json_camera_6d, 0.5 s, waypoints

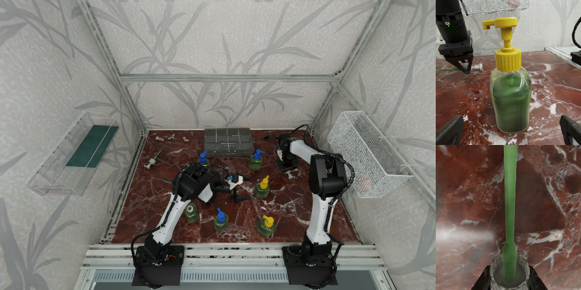R 383 140 984, 28 58 77, 94 -34 -9, 32. L 153 217 890, 100 5 -5, -7 79 -61, 92. Camera 886, -1 -64 -77
{"right": {"position": [0.383, 0.140, 0.984], "rotation": [-0.213, -0.741, 0.637, 0.936, -0.342, -0.086], "gripper": 0.032}, "left": {"position": [0.153, 0.217, 0.890], "rotation": [-0.008, -0.608, -0.794, -0.071, 0.793, -0.606], "gripper": 0.092}}

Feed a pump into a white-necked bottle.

{"right": {"position": [0.382, 0.145, 0.990], "rotation": [-0.203, -0.730, 0.652, 0.932, -0.348, -0.099], "gripper": 0.000}, "left": {"position": [0.153, 0.216, 0.890], "rotation": [-0.010, -0.607, -0.795, -0.071, 0.793, -0.605], "gripper": 0.092}}
